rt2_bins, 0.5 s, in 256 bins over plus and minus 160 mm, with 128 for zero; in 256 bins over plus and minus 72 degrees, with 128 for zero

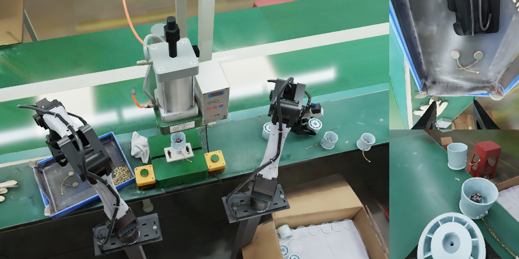R 248 -554 36, -43 -78 -46, -87 49 -1, 51. L 291 413 122, -8 23 -97, -95 -31 1, 42. Camera -453 118 1215, 56 -14 -82, -25 -97 0

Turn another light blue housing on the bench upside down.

0 128 128 127 128 128 128 226 128 128 128 128 128 128 139
